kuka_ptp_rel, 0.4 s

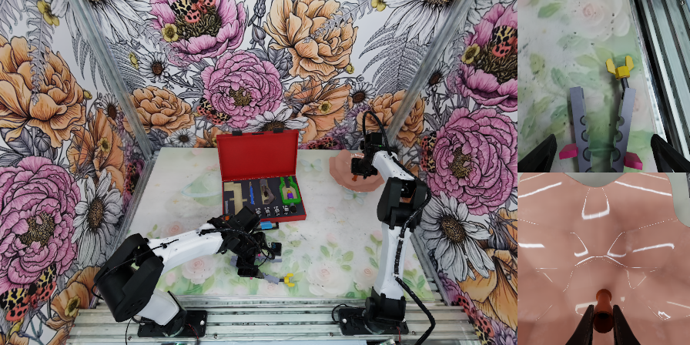R joints -9 138 120 -46 0 -1, 565 -400 63, 43 -8 -90, -16 -99 1, 19. L joints -44 86 47 -31 28 50, 163 31 78, -11 -55 -82, -98 19 0, 91. Camera -137 54 881, 65 -1 -76, -1 -100 1

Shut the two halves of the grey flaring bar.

R: PTP_REL {A1 -0.06, A2 0.03, A3 0.12, A4 -0.06, A5 0.00, A6 -0.07}
R: GRIP(0.0)
L: GRIP(91.8)
